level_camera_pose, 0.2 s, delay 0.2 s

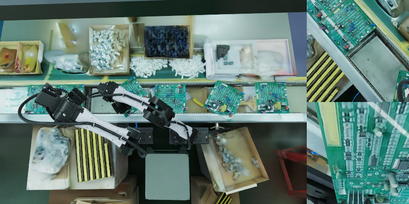R -203 1038 154, 7 96 -28, 81 11 57, 16. L -404 792 157, -39 86 32, 65 2 76, 92. Camera 1234, -5 98 19, 100 5 0
R449759289507596472581511557016 L399698289461586532565502576092

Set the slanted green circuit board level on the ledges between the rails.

R445765294501598478598504522000
